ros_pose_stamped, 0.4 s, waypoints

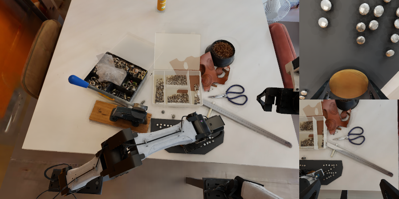R 281 -355 293, 46 2 -89, 0 -100 -2, 95. L 190 -131 18, 2 -4 -100, -90 -43 0, 60. Camera 58 25 779, 38 1 -93, 5 -100 1
right_pose: {position: {x: 0.2806, y: -0.3546, z: 0.2925}, orientation: {x: -0.972, y: 0.003, z: -0.235, w: 0.010}}
right_gripper: {position: 0.0946}
left_pose: {position: {x: 0.1896, y: -0.1312, z: 0.0182}, orientation: {x: 0.845, y: -0.534, z: 0.021, w: 0.011}}
left_gripper: {position: 0.0598}

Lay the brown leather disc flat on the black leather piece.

left_pose: {position: {x: 0.1897, y: -0.1347, z: 0.0190}, orientation: {x: 0.846, y: -0.533, z: 0.019, w: 0.014}}
left_gripper: {position: 0.0557}
